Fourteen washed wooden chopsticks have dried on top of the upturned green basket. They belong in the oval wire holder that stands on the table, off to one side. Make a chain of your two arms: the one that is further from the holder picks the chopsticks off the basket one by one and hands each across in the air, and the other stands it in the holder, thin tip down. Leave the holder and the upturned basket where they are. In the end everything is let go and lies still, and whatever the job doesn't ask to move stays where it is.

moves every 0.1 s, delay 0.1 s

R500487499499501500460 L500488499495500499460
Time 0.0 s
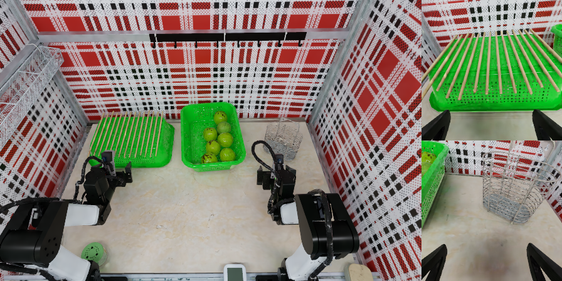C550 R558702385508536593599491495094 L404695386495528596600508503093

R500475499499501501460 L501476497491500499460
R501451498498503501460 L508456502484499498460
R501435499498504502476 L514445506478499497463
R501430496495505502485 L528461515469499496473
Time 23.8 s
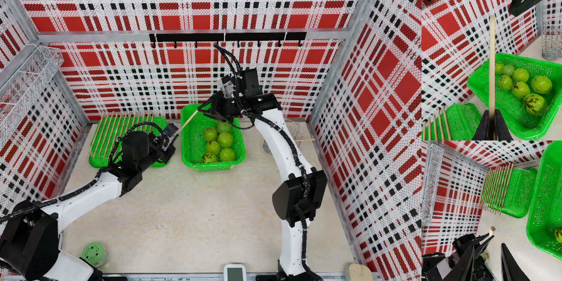C550 R487640400418547534556580524030 L466659391550524583573539445006

R482514517501503500500
R491506514502504500500
R495501511503503500500
R497499508503503500500
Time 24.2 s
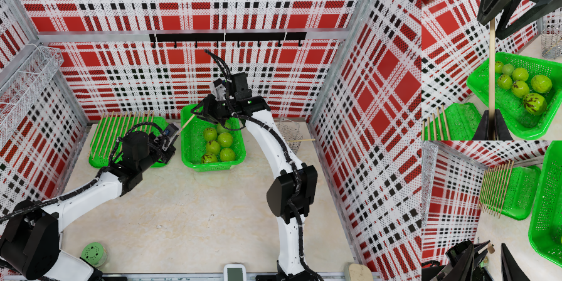C550 R482645402419547534556580523030 L466660391550525583573539444006

R497500507502503500500
R497501506
R497502506501502500470
R498502505501501500470
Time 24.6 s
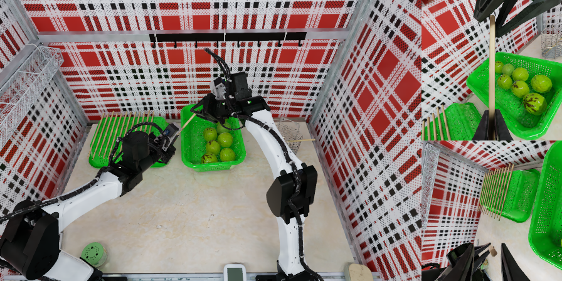C550 R482644403419547536556579523021 L466659391549525583574539445006

R498502503500500500488
R497501501500500501493
R498500501500500501493
R498500501500500501493
R498500501 L501500499499500500516
R498500501 L501500499499501500516
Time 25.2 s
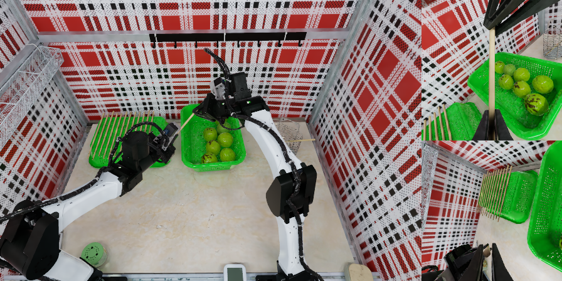C550 R482645404420547537557579523008 L466659391549525584574539445007

L501500499499501500512
L501498500
L501498500
L501498500
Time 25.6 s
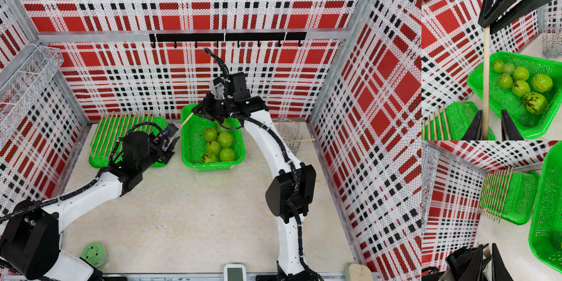C550 R481644405419546537556579523008 L466660391549526583574539445020

R508499499501500498493 L496489492499499499500
R515497499502501497493 L491480484498497499500
R529492499505503494493 L482487494492491497500
R542486498508504491493 L475495508487485495500
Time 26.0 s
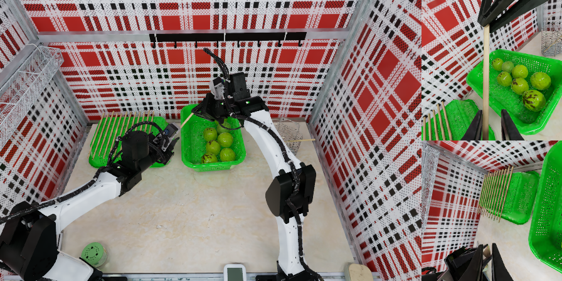C550 R481645404419546537556579524008 L465659389548529583573538444020

R563479497512507486493 L468508524483479495500
R577471493514508483493 L463522531479476495500
R583465489516509481493 L458533535476473496500
R583465487516508480493 L458536534475473496500
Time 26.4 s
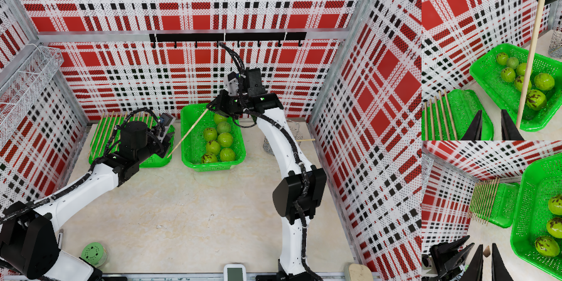C550 R497641407427550547565571527008 L460659395539539584582526450020

R582468487516508479493 L459532532476473496500
R582470488516507479493 L459530531477473496500
R583474488516508478493 L458530529477473497500
R582474488517507478493 L458532528476473497500
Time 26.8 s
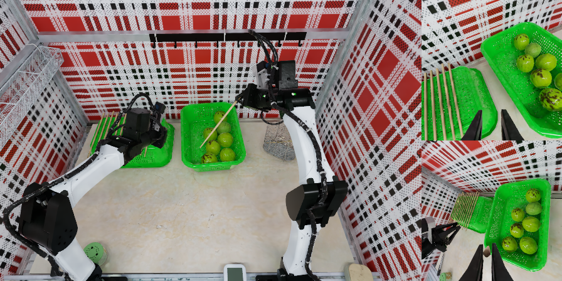C550 R522633408441552562578554530008 L451667407523557579593512465020

R581476489517507478493 L458533526476473498500
R580478489517507478493 L458534524476473498500
R579483492516507478493 L459537520478476499500
R577487494516507478493 L460538517480479500500
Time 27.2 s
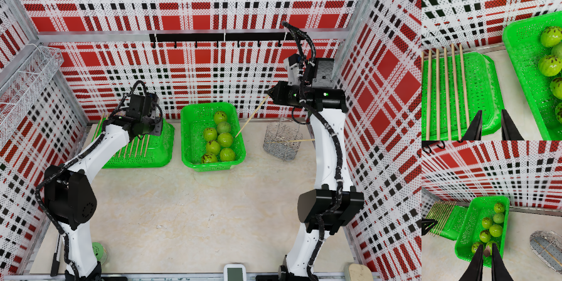C550 R548627409457549575589535529008 L441674419510572569599502484020

R567488497515506479493 L462541514483483501500
R558489497514505481493 L464542513487487501500
R542486496512503484493 L469538510491490502500
R532485494510503487493 L475532509495493502500
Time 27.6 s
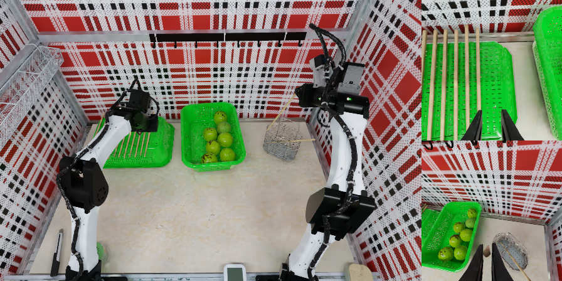C550 R570627411471546584596516524008 L432686425502581558600500498020

R518485492508501490493 L484518507498495501500
R510487490505501493493 L489507505501497501500
R505488489503500495493 L492502505502497501500
R504488488503501496493 L492502505502497501500
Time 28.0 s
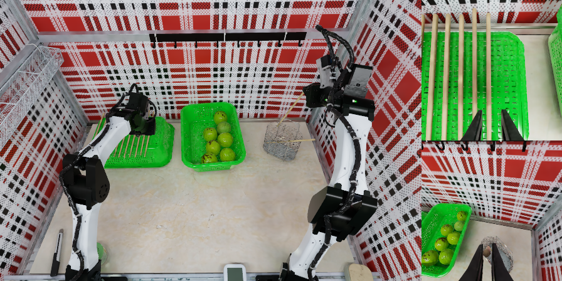C550 R575627413474543587597509524008 L429691426500584555600500500020

R504488488502501497493 L492502504501497502500
R504488488502501497493 L492502503501497502500
R504489489501501498493 L492503503501497501500
R503494492 L493503503501497501500
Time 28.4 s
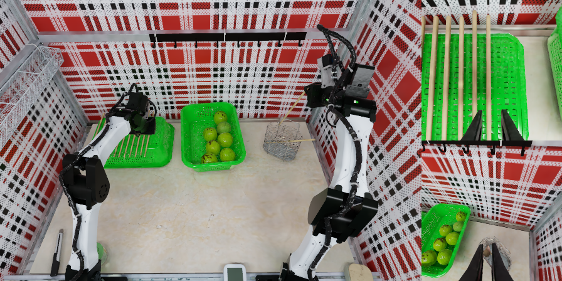C550 R575624411475541588597506524008 L429691426500583555600500500020

R501499495 L494504501
R500502498 L497504499
L499504498
hold
